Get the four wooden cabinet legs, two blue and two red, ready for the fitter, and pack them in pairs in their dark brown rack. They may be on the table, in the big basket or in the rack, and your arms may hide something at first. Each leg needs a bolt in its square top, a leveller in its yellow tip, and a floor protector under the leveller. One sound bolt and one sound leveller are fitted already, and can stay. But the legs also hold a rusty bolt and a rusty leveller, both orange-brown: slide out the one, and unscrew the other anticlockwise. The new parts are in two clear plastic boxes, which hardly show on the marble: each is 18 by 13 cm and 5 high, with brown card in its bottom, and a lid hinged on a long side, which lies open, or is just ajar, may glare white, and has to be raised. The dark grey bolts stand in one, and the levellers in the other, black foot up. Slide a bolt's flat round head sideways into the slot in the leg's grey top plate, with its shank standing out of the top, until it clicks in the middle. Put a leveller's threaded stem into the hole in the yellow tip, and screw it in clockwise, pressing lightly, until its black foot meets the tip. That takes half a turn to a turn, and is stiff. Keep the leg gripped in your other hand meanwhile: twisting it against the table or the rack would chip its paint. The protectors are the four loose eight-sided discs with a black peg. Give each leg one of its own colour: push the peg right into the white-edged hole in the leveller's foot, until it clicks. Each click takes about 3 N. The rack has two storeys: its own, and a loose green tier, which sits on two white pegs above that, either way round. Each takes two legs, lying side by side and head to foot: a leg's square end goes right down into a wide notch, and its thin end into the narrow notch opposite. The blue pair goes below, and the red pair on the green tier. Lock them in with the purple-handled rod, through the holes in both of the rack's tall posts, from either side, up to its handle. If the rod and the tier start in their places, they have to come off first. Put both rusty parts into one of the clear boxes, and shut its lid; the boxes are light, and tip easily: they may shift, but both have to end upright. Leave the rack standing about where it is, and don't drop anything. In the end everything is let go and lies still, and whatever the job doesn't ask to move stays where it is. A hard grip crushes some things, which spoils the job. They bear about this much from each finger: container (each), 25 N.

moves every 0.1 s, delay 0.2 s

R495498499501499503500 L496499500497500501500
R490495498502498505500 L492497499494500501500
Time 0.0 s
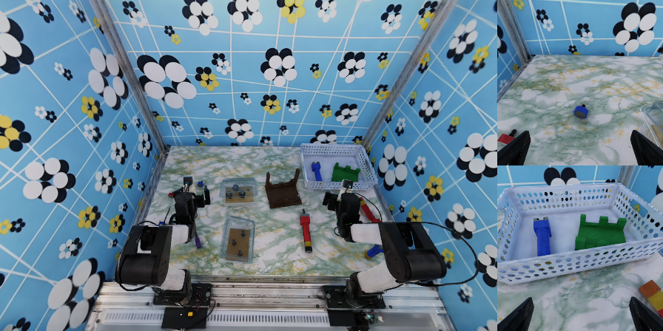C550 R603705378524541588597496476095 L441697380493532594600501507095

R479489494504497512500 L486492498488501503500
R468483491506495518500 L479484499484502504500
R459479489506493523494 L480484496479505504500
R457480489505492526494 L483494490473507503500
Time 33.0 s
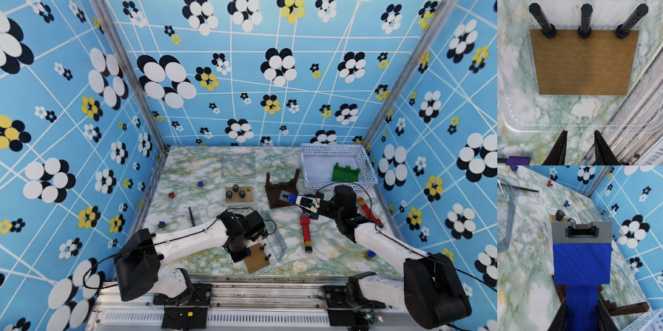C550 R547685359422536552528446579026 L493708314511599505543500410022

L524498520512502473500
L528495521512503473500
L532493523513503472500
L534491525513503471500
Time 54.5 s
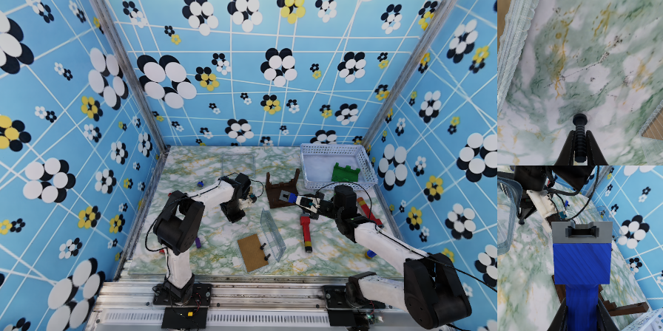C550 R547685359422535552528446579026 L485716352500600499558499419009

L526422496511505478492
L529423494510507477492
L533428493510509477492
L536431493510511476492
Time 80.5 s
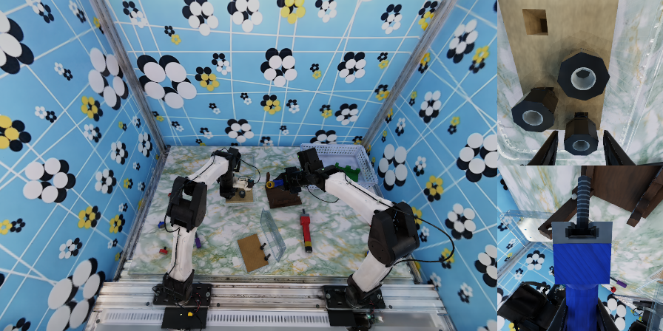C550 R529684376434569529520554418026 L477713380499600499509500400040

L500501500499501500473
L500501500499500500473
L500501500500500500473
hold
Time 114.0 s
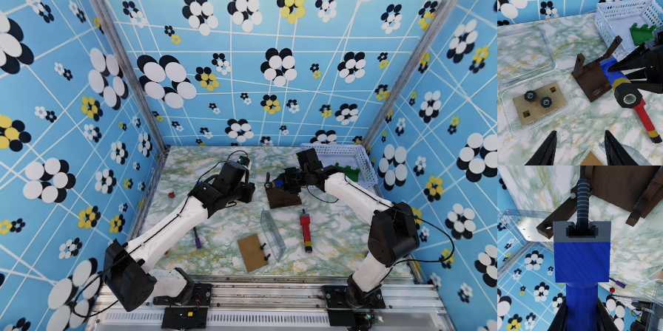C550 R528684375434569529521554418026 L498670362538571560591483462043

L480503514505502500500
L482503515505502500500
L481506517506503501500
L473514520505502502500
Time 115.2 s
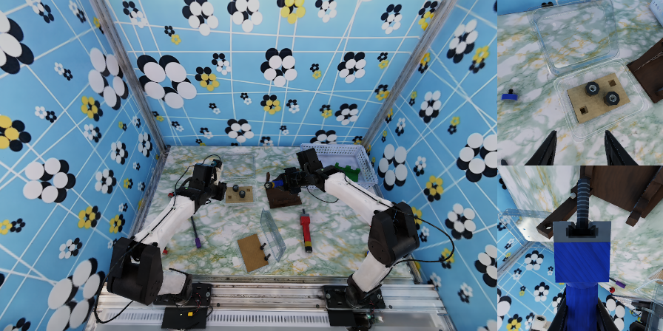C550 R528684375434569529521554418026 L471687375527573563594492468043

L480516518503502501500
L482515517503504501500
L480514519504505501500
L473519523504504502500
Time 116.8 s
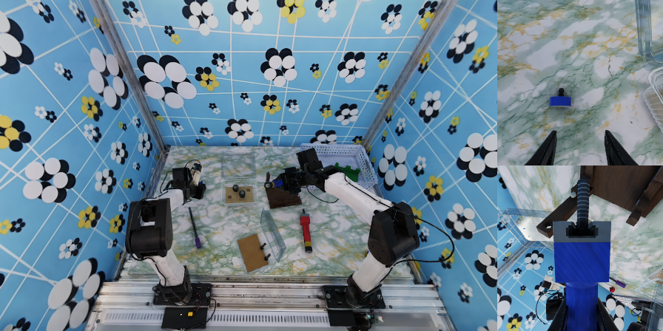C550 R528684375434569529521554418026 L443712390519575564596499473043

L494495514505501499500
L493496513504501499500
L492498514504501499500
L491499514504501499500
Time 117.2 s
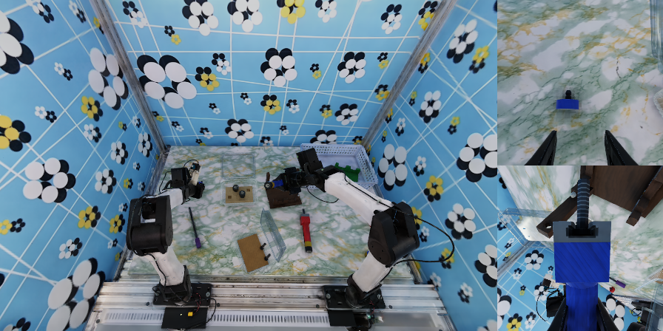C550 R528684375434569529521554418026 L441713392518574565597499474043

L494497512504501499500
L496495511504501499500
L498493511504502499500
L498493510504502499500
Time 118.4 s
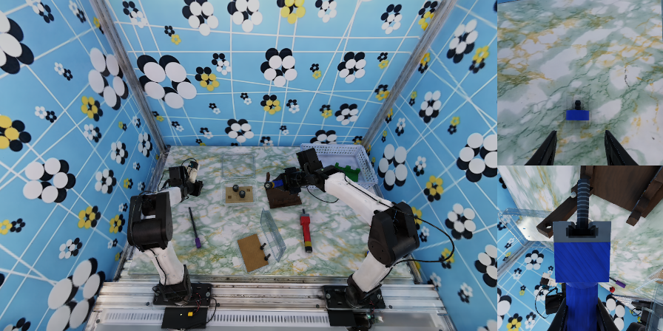C550 R528684375434569529521554418026 L439713396519571568596499474043

hold
L499504501
L499506502
L500512505
L500515508500501500500
L500511507
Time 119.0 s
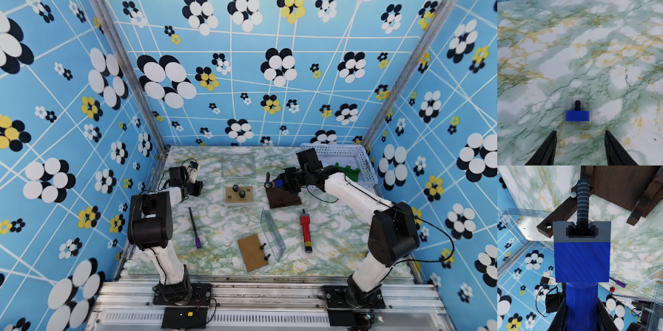C550 R528684375434569529521554419026 L439715396519572567596499474043

L501509507
L501506507
L501506507
L501506505
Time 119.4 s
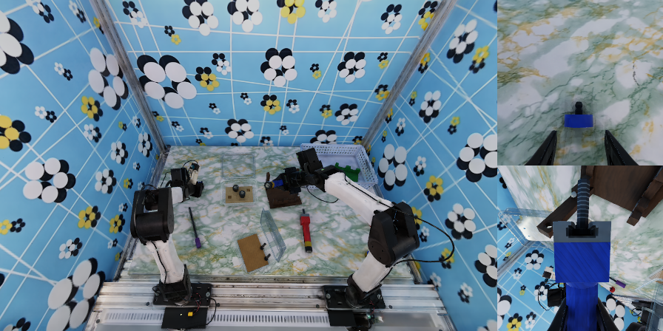C550 R528683375434569529521554419026 L439720398520572567596499473043

L502505504
L502505505
L503506505
L503506504
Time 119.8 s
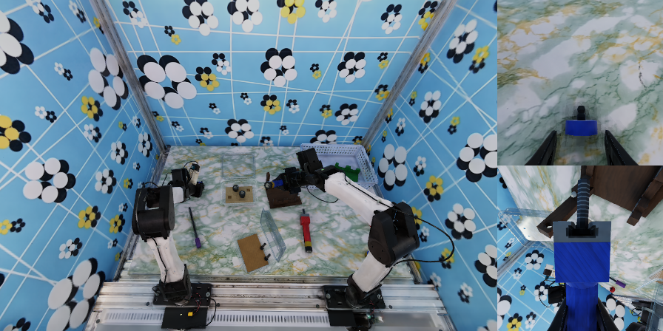C550 R528683375434569529521554419026 L439721399520572567596499473043

L503504503
L503502502
L503500502
L504500501
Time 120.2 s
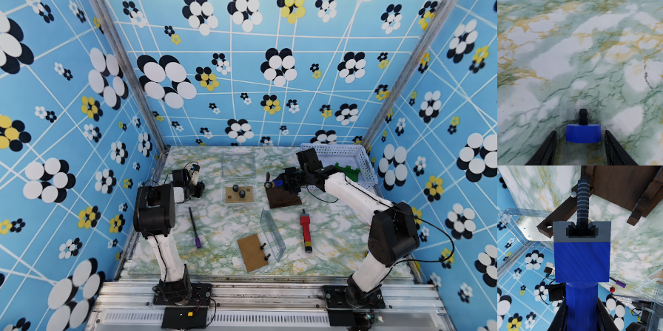C550 R528683375434569529521554419026 L439723400520572567596499473043

L504500500
L503501500
L502501500
L501501500500500500460
L501501499500500500460
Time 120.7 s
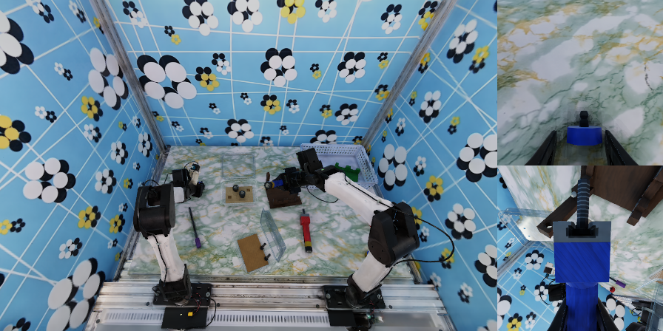C550 R528683375434569529521554419026 L439723400520571567596499473043

L501501499499500500472
L501501499499500500472
L501501499499500500472
hold
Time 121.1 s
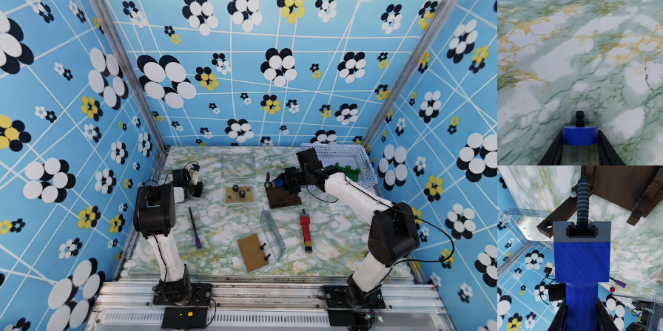C550 R528683375434569529521554419026 L439723400520571567596499473029

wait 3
L500497499
L500493499
L501483498499499499490
L501472497499499498490
L507457491497497492490
L513443487496496488490
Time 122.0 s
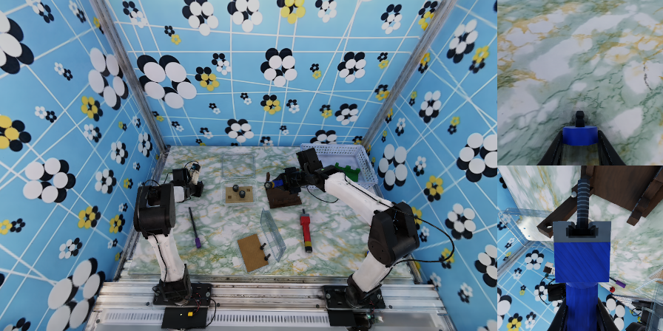C550 R528683375434569529521554419026 L439723400520573565596497473029

L523435479494496483490
L531436471490496479490
L538443461486497477490
L542449455483497475490
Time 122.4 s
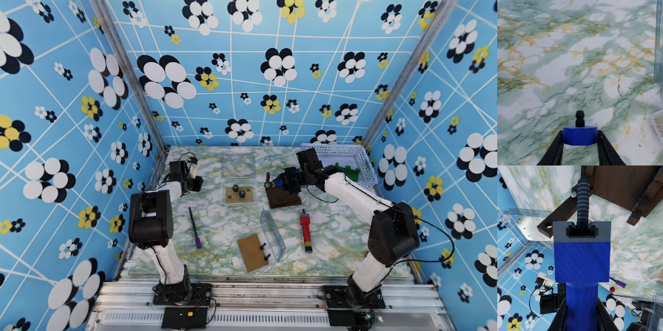C550 R528683375434569529521554419026 L443705397526573564596486477029

L545453451481498476490
L546454450481499476490
L548455450480499477490
L548455449479500477490
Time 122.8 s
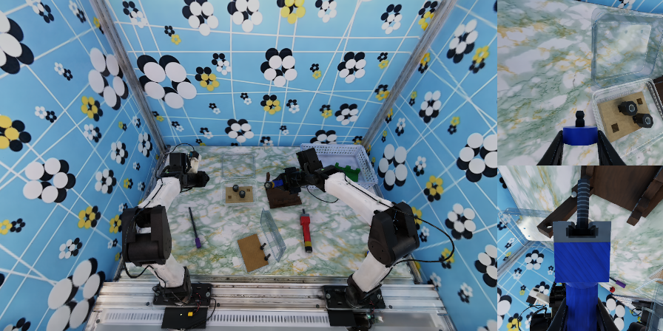C550 R528683375434569529521554419026 L458688385542574552590461483029

L549456449478500479490
L549457450477501479490
L545462454478501482490
L540467457479501484490
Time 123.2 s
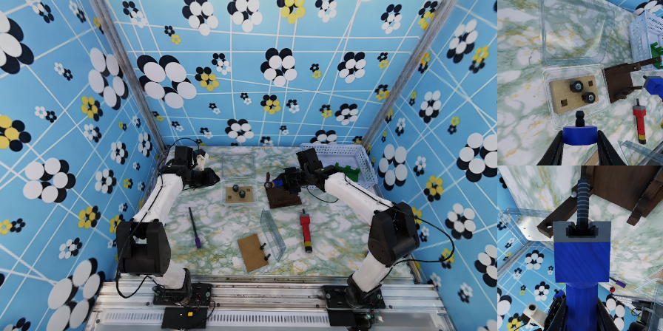C550 R528683375434569529521554419026 L471677375555574540582444490029

L533472462481501487490
L533474465481502488490
L534474467481502488490
L532478471482503489490
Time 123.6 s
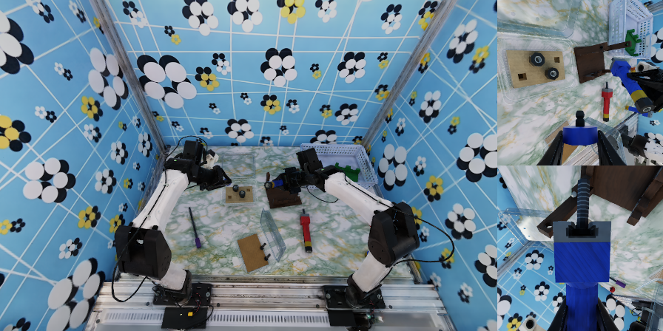C550 R528683375434569529521554419026 L483669366564572525575434499029

L534483473479503490490
L536487475477503491490
L532488479479503493490
L533490481479502493490
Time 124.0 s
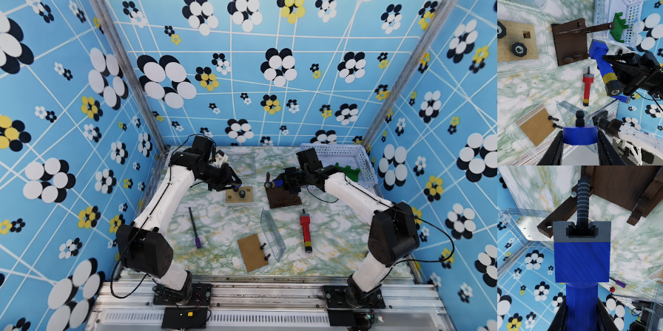C550 R528683375434569529521554419026 L494662360571569512569428506029

L531492485479502494490
L527494487482501494490
L524497491483501495490
L519499493485500496490
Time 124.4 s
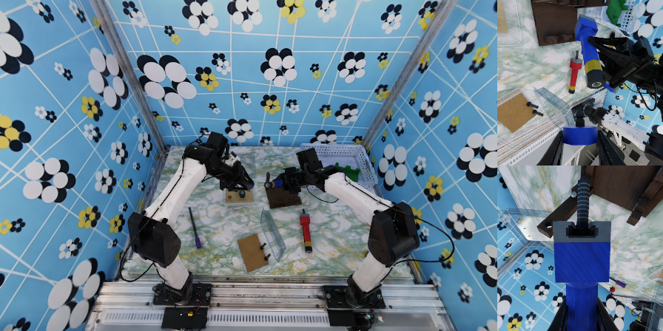C550 R528683375434569529521554419026 L505660357575567498566427516029

L518498496487500496490
L512498495490500497490
L509499496492500497490
L507498497493500498490
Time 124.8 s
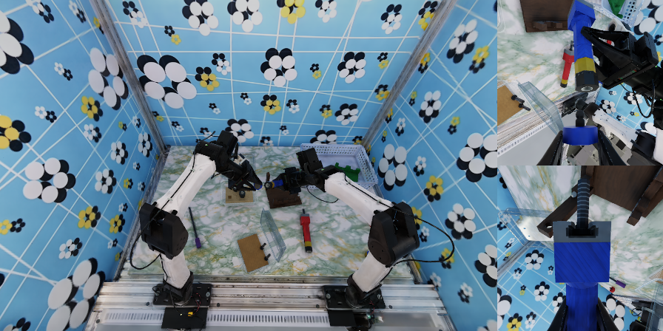C550 R528683375434569529521554419026 L511661357576565491565428524029

L508499499493500498490
L508500499493501498490
L506501497494501498490
L505500497494500498490
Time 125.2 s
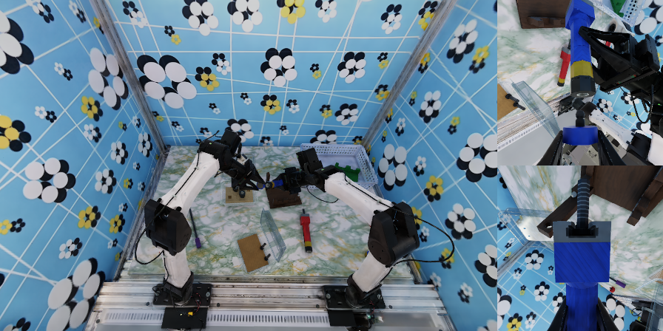C550 R528683375434569529521554419026 L513662359576564489564428526029

L505500497494500498490
L505499497495500498490
L503498497496501498490
L502497496496501498490
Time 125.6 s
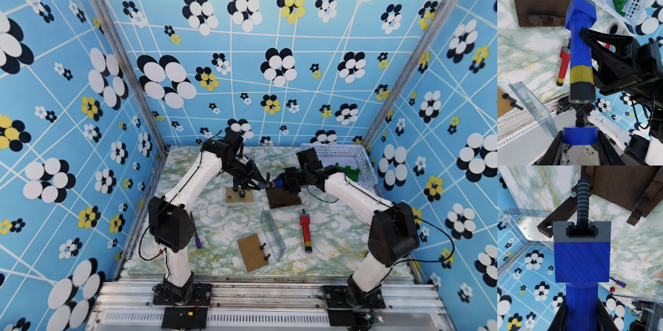C550 R528683375434569529521554419026 L514663360576564487564429528029

L501496496497501497490
L501497495497501498490
L500498494497500498490
L500499495497500499490
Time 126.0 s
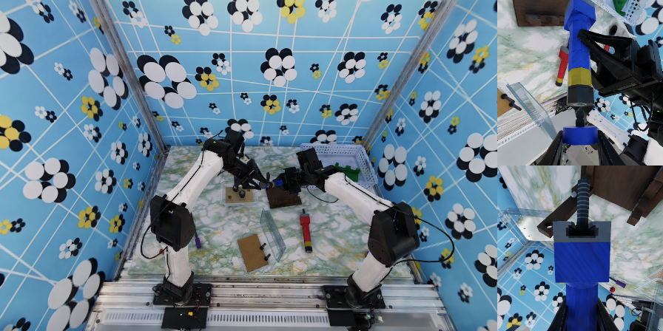C550 R528683375434569529521554419026 L515663360577563487564429529029

L500499496
L499500496
L499500497
L499500498
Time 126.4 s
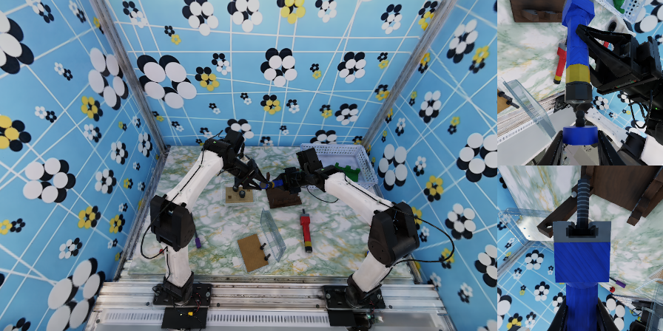C550 R528683375434569529521554419026 L515662359577562485563428530029

hold
hold
hold
hold
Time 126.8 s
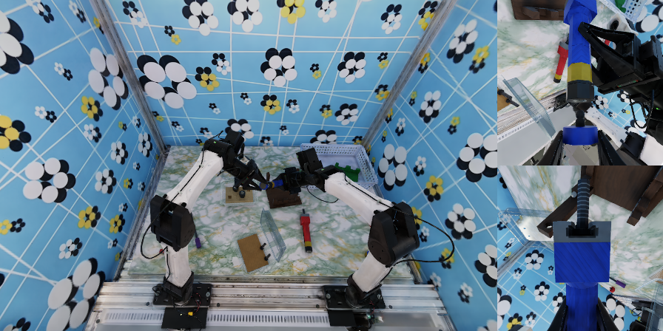C550 R528683375434569529521554419026 L515663359577562485563429531029

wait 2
L500499500
L501500500
L502501500
L503502501
L504501502
L504500502
L503500503
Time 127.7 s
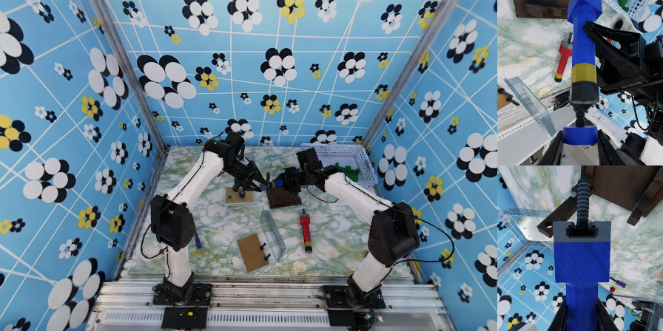C550 R528683375434569529521554419026 L515664358577562484563430532029

L502500502
L502499503
L502499502
L502499502
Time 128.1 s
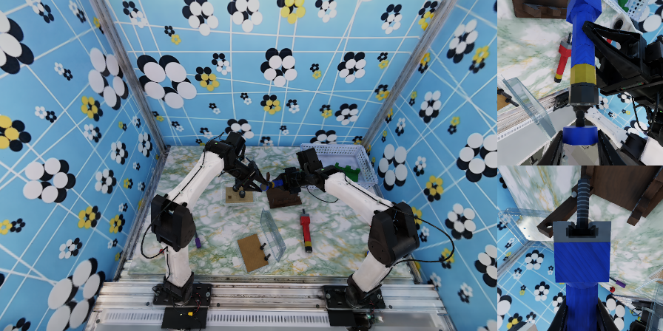C550 R528683375434569529521554419026 L516664358577562484563430532029

L501499502
L500499502
hold
hold
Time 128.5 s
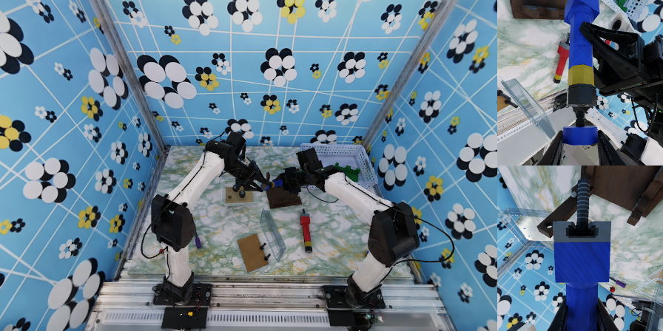C550 R528683375434569529521554419026 L516664359577562484563429531029

hold
L500500501
hold
L501501502501500499490
L501502502
L501502502
L501503502
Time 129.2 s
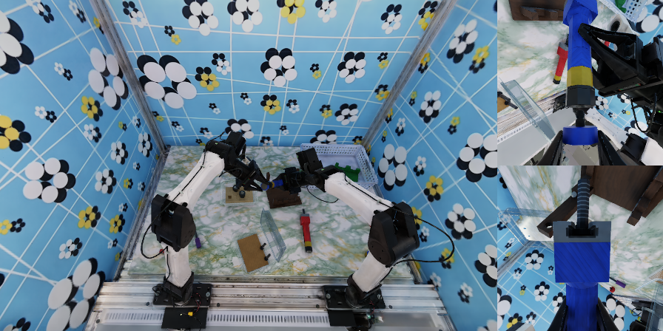C550 R528683375434569529521554419026 L516664359578561485563428530029

L502504503
L503506504
L504508505
L506510506
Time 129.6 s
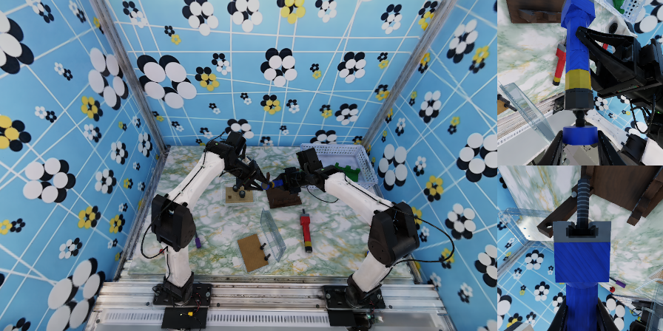C550 R528683375434569529521554419026 L517664360578561486562427529029

L506511506
L507513507
L507515509
L507516509
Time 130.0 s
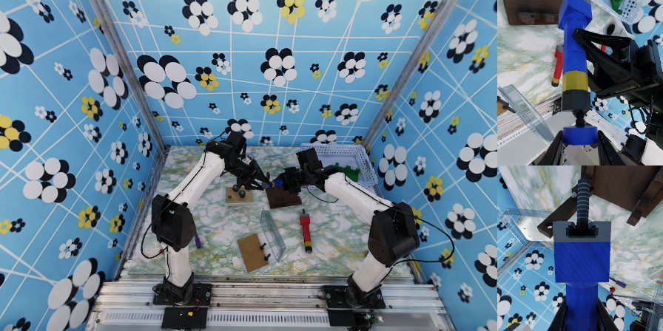C550 R528683375434569529521554419026 L517664360578561486562427529029

L508518511
L509519512
R499500498 L508519511497500501490
R497499498 L507519511497499502490
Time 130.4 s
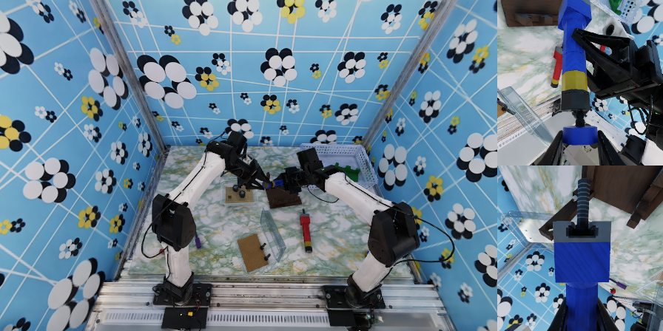C550 R529684376435570530520554418026 L518664361579560487561426528029

R496498498 L507519511497499502490
R496498498 L507519510498500502490
R496498497 L507519510
R496498498 L507519510
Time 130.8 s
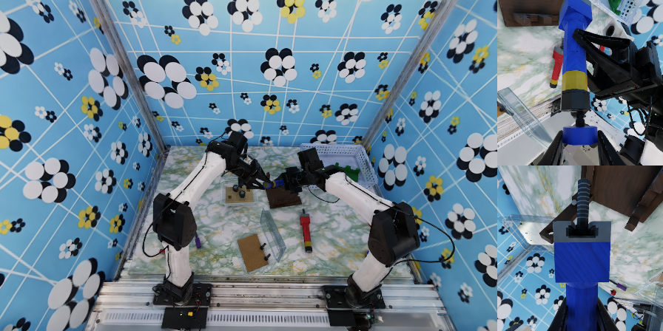C550 R530684376436570531520554418026 L518664361579560486561426529029

R496498498 L507519510
R496498498 L507519510
R495498497 L506519510
R494497497500498502490 L505518509
R494497497500498502490 L505517509
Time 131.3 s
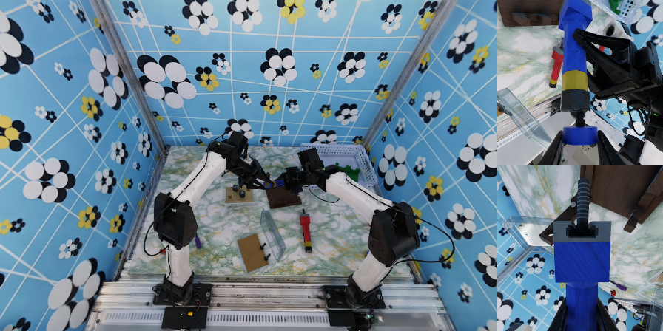C550 R530684376436571531520553418026 L519665361579559486561426530029

R494497497500498502490 L505517509
R494497497500498502490 L504516508
R494497497500498502490 L504515507
R494497497500498502490 L502512506
R494497497500498502490 L501510504
R494497497500498502490 L499507502498500502490
R494497497 L498504500498500502490
R495497498 L496501498498500502490
R496497499 L496499497
R498498500 L495497497
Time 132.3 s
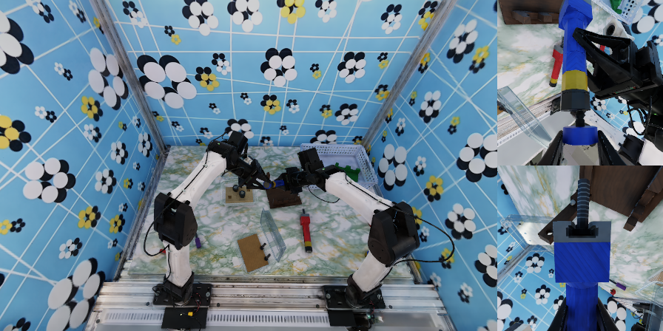C550 R530684376435570530520553418026 L518664361579560485561427531029

R499498501 L493495496
R500498502 L493495496
R502499503 L492496496
R504500504 L495499498
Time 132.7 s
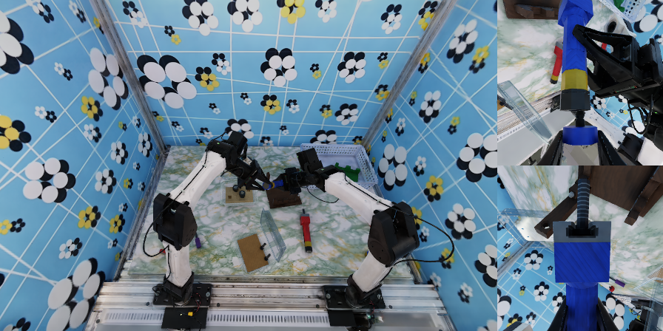C550 R528684375433569528521554418026 L518663359578560484562428532029

R506502504501502498490 L497502500
R507503504500502497490 L498504501
R507503504500502497490 L498504502
R507503503500502497490 L498504502
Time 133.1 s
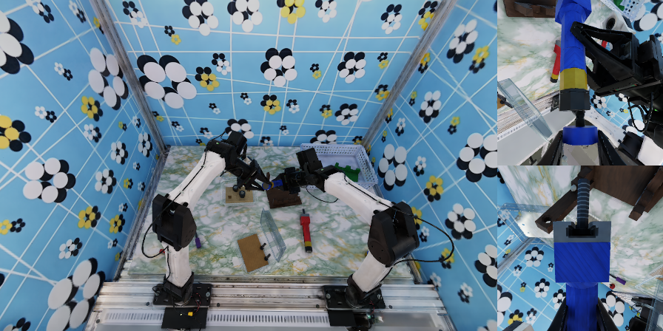C550 R527683375432568528521554418026 L518663359578560484562428531029

R506503503500502498490 L498504502
R506503503500502498490 L498504502
R506503502 L497504502
R505503502 L497504502
R503503501 L498504501
R503503500 L498504500
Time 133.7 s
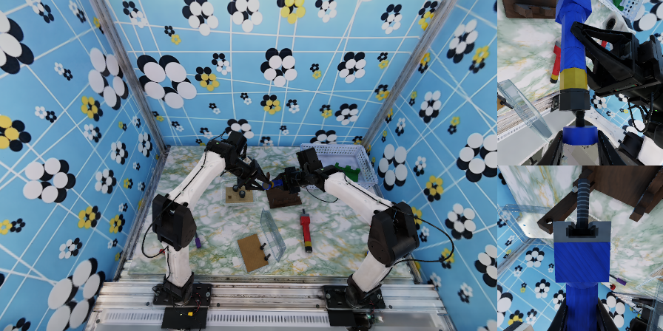C550 R527683375432568529520554419026 L518663359578560484562428531029

R502503500 L498504500
R502502500 L499502500
R501502500
hold
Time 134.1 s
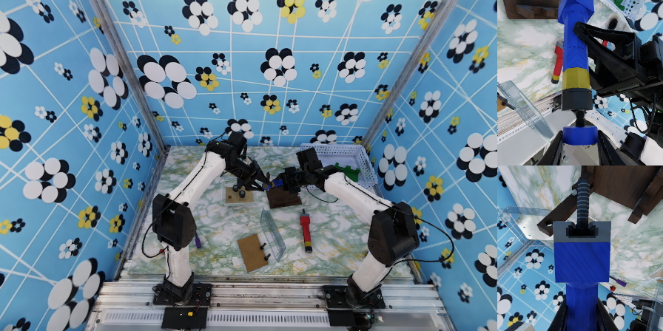C550 R528683375433569529520554418026 L518664359578561484562428530029

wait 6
L499499500
L498499499499499501490
L497499499
L497498498
L497498498
L498498498
L499497498
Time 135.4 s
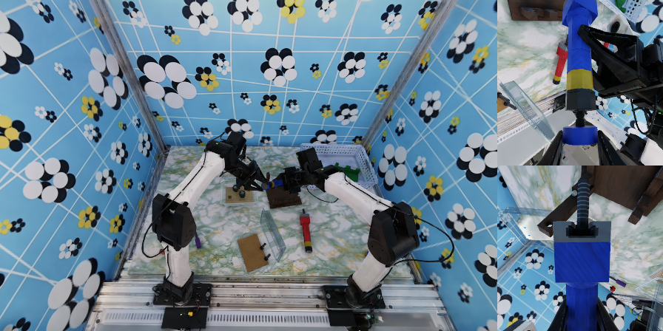C550 R528683375433569529520554419026 L517664359577561484563429531029

L499497498
L500497498
L500497498
L500497499
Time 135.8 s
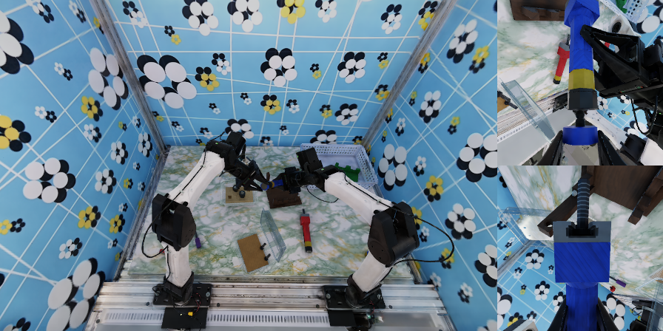C550 R528683375433569529520554419026 L516664359577561484563429532029

L500497499
L500497500
L500497500
L500497500
L500497500
L500497500
L500497500
L500497500
L500498500
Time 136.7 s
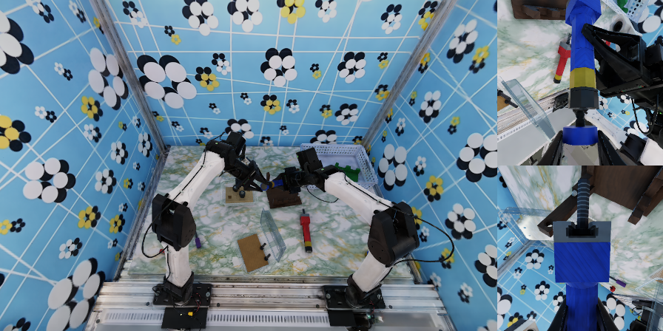C550 R528683375433569529520554419026 L516664359577561484563429532029

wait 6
L501500500
hold
L502501501
L503502502
L503503502
L504504504
L506506505
L507508506
L508510507
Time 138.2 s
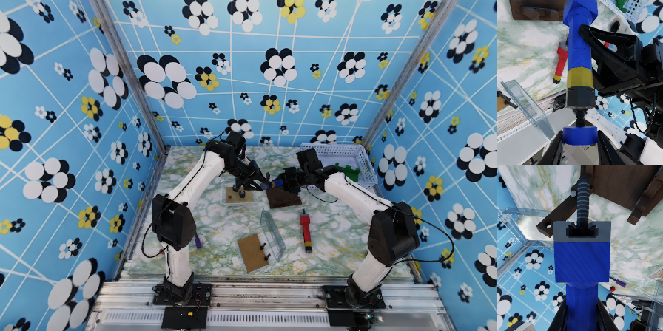C550 R528683375434569529521554418026 L516664359577561485563429531029

L507511507
L508513509
L509516509
L509517509497499501490
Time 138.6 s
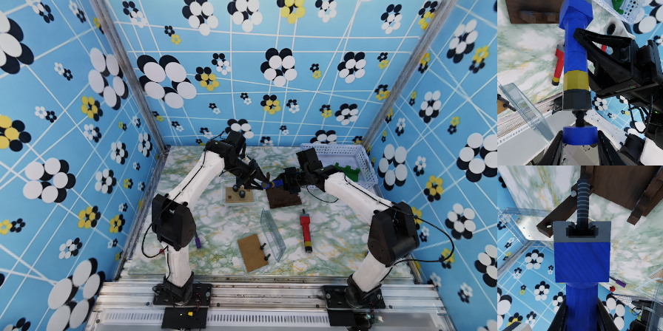C550 R528683375434569529521554418026 L517663360578561486562427530029

L509519510497499501490
R499499499 L510520511497499501490
R498499498 L509520510497499502490
R498498498 L509520510497499502490
